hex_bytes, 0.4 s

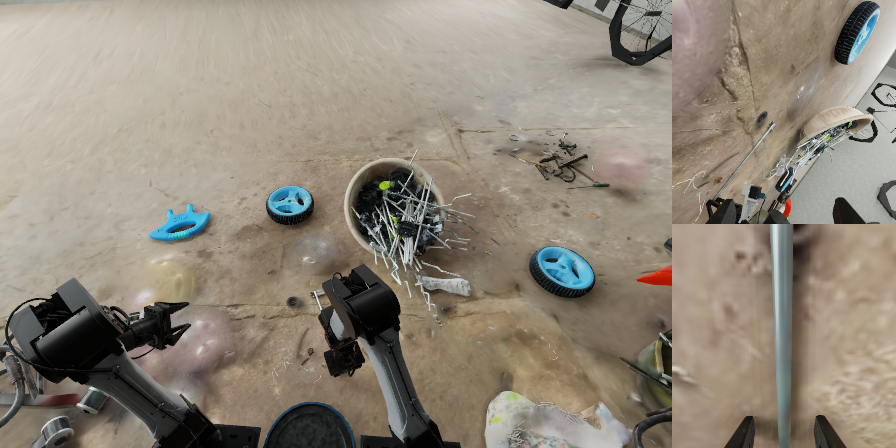R 28 995 314, 2 100 -4, 94 0 34, 38. L -407 816 395, 50 56 66, -1 -76 65, 59. Camera 1009, 0 75 67, 100 0 0

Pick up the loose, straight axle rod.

8197F973F7FC8127FBFFF80080080080080080064A
